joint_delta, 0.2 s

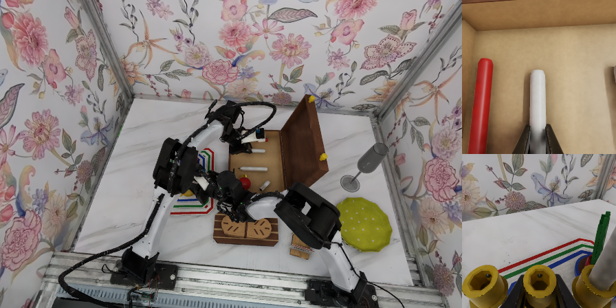R joints 56 129 69 49 -14 -2, 295 214 97, 34 92 -19, 94 -34 0, 26. L joints -23 145 121 -45 33 58, 485 5 36, 8 -62 -78, -100 -6 -6, 14. Camera -101 41 899, 54 4 -84, 9 -100 2

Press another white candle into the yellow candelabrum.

R500508498470500497486 L516440494446493452486
